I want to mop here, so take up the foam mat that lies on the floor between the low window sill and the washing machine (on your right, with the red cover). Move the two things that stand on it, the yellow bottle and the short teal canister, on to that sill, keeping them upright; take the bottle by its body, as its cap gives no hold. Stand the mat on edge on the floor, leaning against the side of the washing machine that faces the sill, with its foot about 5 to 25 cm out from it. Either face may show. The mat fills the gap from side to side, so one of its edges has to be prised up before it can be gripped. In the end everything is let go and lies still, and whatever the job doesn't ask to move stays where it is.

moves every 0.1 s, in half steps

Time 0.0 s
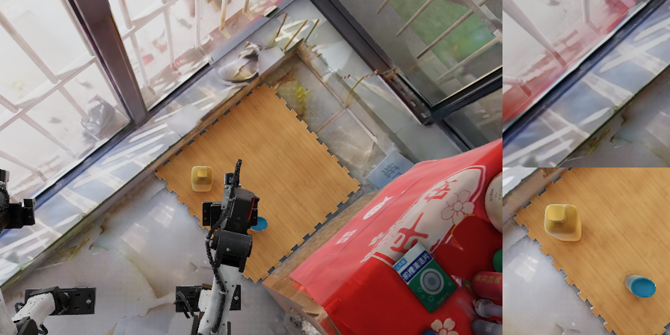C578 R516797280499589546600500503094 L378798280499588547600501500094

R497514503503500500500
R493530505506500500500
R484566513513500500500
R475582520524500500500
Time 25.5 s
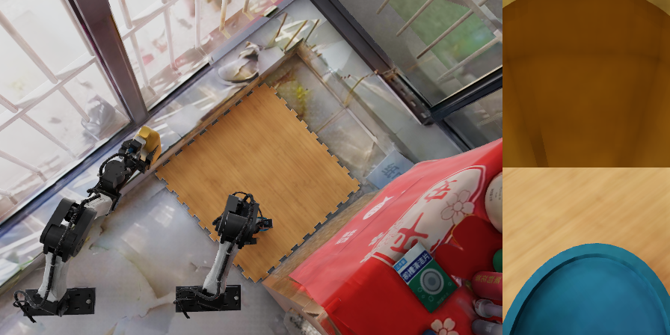C578 R552916270564577504506499400093 L453867339550526583586499449061

L442488540510466495490
L468502525511478494490
L484514518511486494490
L488530514510490495490
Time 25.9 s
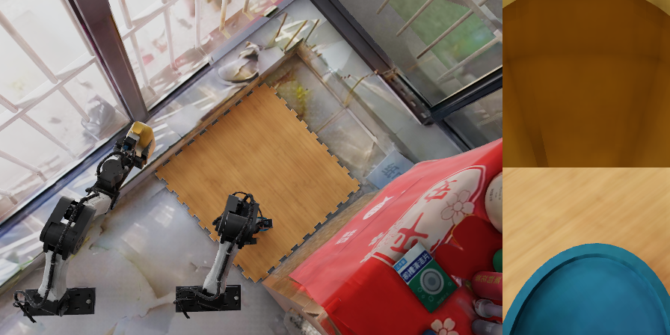C578 R552916270564577504506499400093 L449867342543524587590500456061

L489534509505492497490
L489526506505492497490
L489514509505492497490
L489510509507492495490
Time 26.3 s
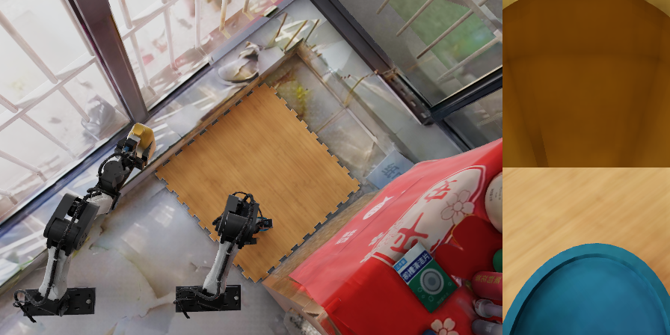C578 R552916270564577504506499400093 L449871342543524587590500456061

L489508509505492497490
L489508506505492497490
L489508506503492497490
L489508506503492497490
L489508506503492497490
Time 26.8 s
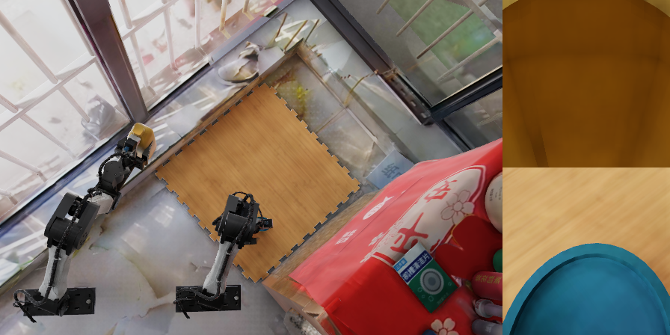C578 R552916270564577504506499400093 L449871342543523587590500456061

L489508506503492497490
L489508504503492497490
L492508501
L494506500
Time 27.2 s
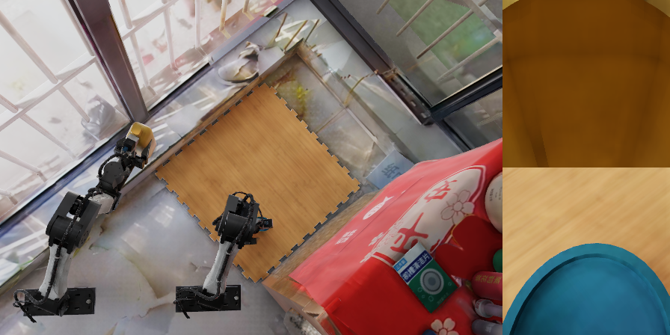C578 R552916270564577504506499400093 L448871343541520589591499459061

L497506500
L498506499
L500506497
L500506497
L500506497
L498506499
L498506499
L500506497
L501506498
L501506498
L500510497
L498512499
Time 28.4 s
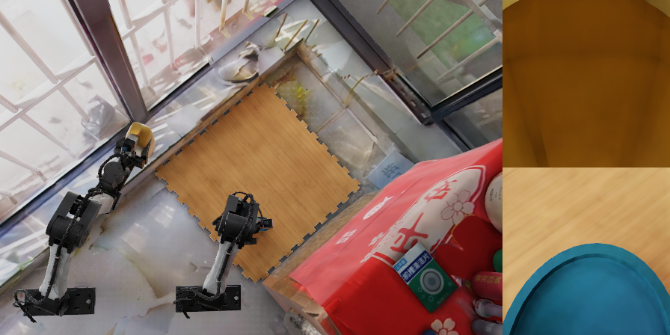C578 R552916270564577504506499400093 L447871343540520590591499460061

L498512499499502502534
L501512498497502503534
L500514497496502502528
L495554488481502510500
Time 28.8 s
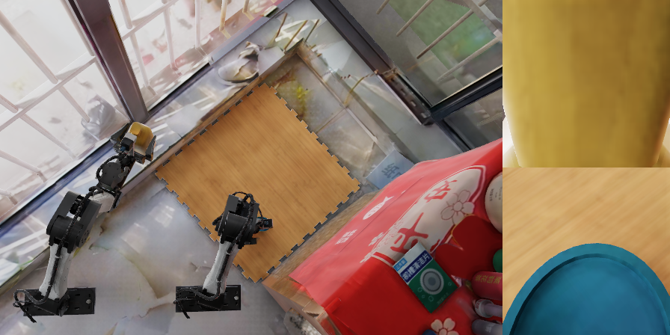C578 R552916270564577504506499400093 L448862346541506591591499459093

L493580481473502513500
L493582481470500514500
L486578467466500515500
L481570455463500516500
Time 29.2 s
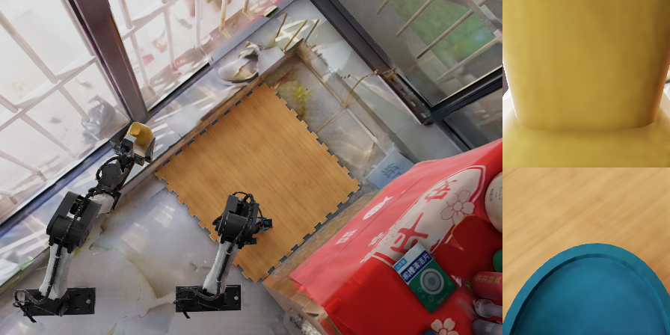C578 R552916270564577504506499400093 L447867343540511591591499459093

L469544431459500517500
L464500419462500517500
L461470411464500517500
L459468410464500517500
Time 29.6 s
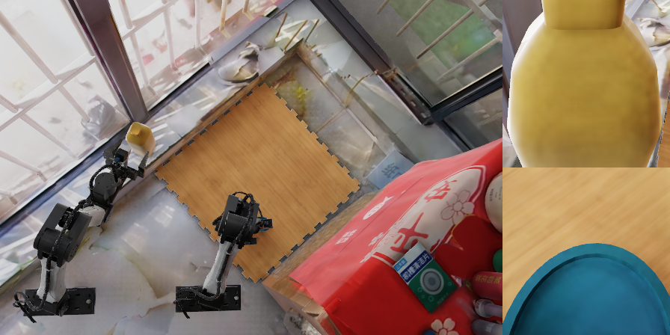C578 R552916270564577504506499400093 L442863331539525589591499459093

L453482399459500520500
L446494388452500522500
L441484378451500521500
L436472372451500521500
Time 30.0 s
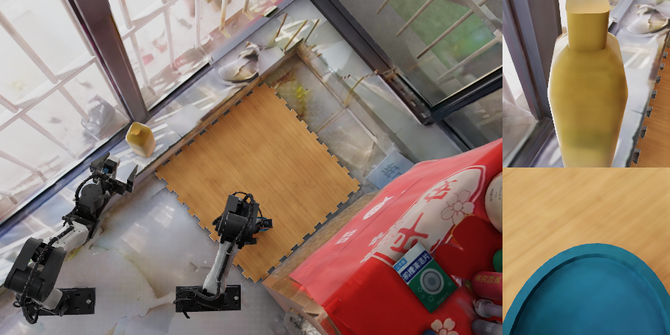C578 R552916270564577504506499400093 L435850317537535586592500460093

L436472363449502522500
L434480356445502524500
L435494349439502524500
L434506341434504525500
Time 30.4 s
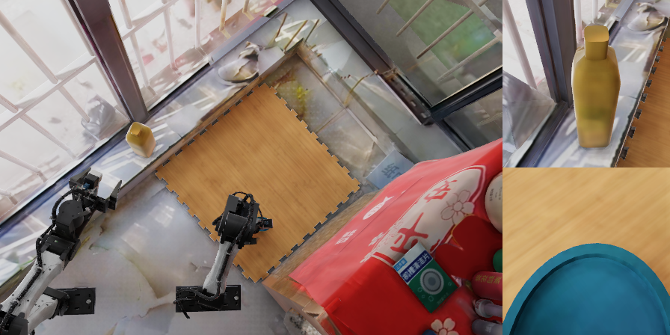C578 R552916270564577504506499400093 L426831301534542584592501461093

L435502339431504525500
L435486339435504523500
L437474337438504523500
L435476331436504522500
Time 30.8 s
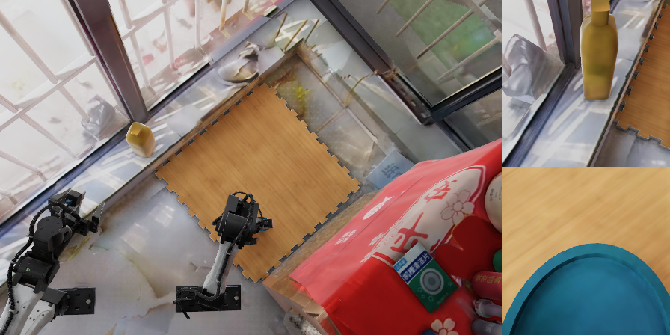C578 R552916270564577504506499400093 L419819286531554578592502462093

L439488337438506520500
L446496345439506519500
L459516367444506516500
L472524389453506512500
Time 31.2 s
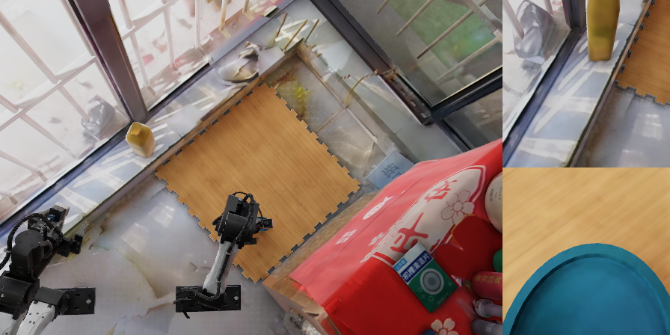C578 R552916270564577504506499400093 L410808270526567569593503462093

L482534413461506509500
L489534430468506507500
L493528444473506503500
L495520451479504503500
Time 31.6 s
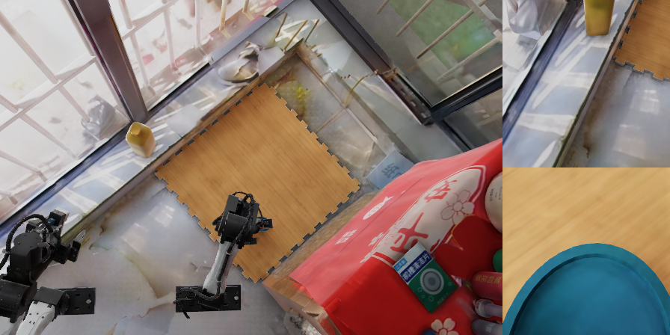C578 R552916270564577504506499400093 L409810265525573564592502461093

L497516455480504502500
L497514458483504501500
L499516462483504501500
L497518466485502503500
